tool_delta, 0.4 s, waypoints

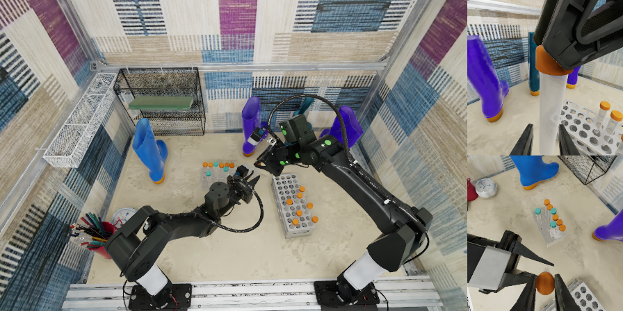R 77 602 452, -62 70 34, 48 1 88, 20. L 67 687 456, 69 4 72, 72 0 -69, 25. Camera 889, -1 78 62, 100 1 0

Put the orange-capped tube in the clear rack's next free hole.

R500500500500500500493 L500501500500501500481
